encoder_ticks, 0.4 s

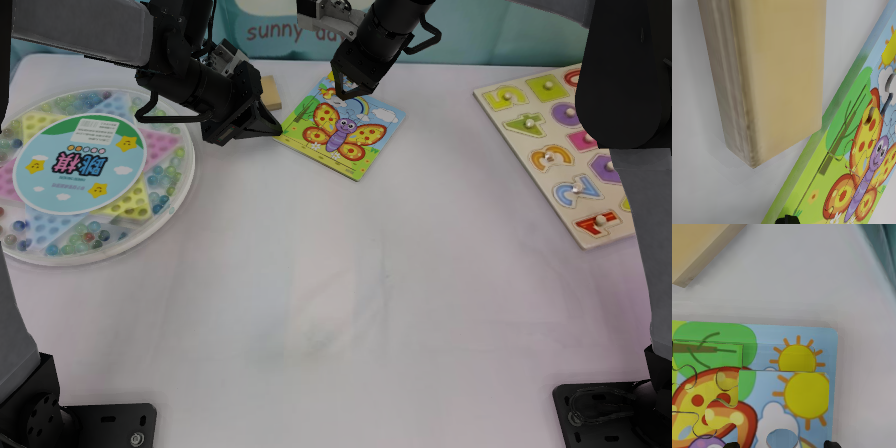R joints 30 137 118 -51 -10 -28, 460 -14 46, 21 32 -93, 85 -53 1, 40. L joints -15 119 73 -19 38 -35, 403 96 17, 14 -66 -73, 14 -72 68, 0. Camera -61 44 533, 50 -5 -86, -5 -100 3
2387,3601,3389,1469,1939,1734,40,1874,3406,2881,1827,2477,1648,0

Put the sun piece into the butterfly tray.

2393,3625,3418,1459,1945,1755,36,1874,3406,2880,1819,2462,1641,0
